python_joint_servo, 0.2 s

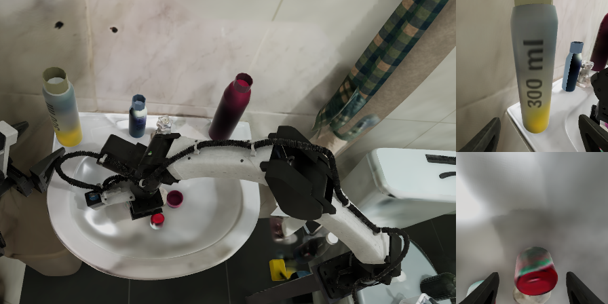R joints 52 151 113 -44 -1 -39, 319 99 -97, 8 13 -99, 100 1 8, 70. L joints 14 126 40 84 67 3, 416 254 77, 60 -80 -2, -80 -60 0, 82. Camera 46 194 701, 36 -38 -85, -35 -90 26
right.servo_j([0.902, 2.630, 1.980, -0.770, -0.024, -0.685])
right.gripper.move(0.070)
left.servo_j([0.247, 2.206, 0.691, 1.459, 1.168, 0.049])
left.gripper.move(0.082)

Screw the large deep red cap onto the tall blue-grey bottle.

right.servo_j([0.900, 2.638, 1.960, -0.737, -0.023, -0.689])
right.gripper.move(0.069)
